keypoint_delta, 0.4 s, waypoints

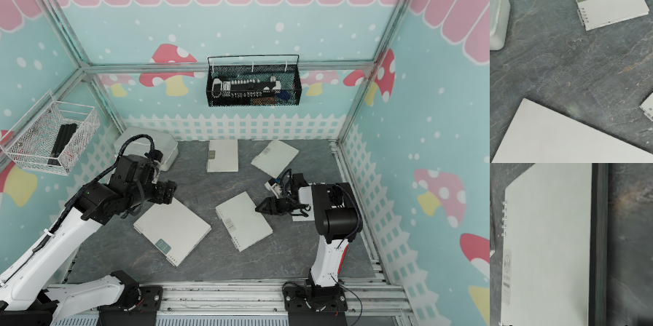R 66 848 446, -83 56 7, 55 77 33, 59. L -269 602 408, 12 72 68, 97 6 -23, 85. Camera 882, 0 77 64, 100 1 0

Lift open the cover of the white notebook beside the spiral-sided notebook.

R463493498499501491506508491 L500501499503499502494498503
